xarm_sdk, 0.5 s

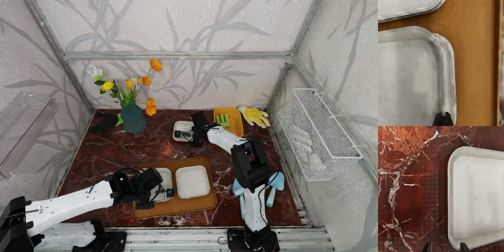R 451 -65 75, 42 34 -84, 91 -10 41, 26. L 147 101 96, 25 -20 -95, -97 -5 -24, 3. Camera -123 -43 864, 65 -1 -76, -1 -100 0
right.set_servo_cartesian([451.2, -64.7, 74.6, 154.0, -20.4, 93.3])
right.set_gripper_position(239)
left.set_servo_cartesian([146.6, 100.9, 96.1, -165.8, -11.8, -90.0])
left.set_gripper_position(25)

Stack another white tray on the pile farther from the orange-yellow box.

right.set_servo_cartesian([464.2, -51.9, 57.8, 152.7, -20.1, 94.5])
right.set_gripper_position(241)
left.set_servo_cartesian([144.8, 106.3, 96.5, -165.0, -11.7, -90.4])
left.set_gripper_position(0)
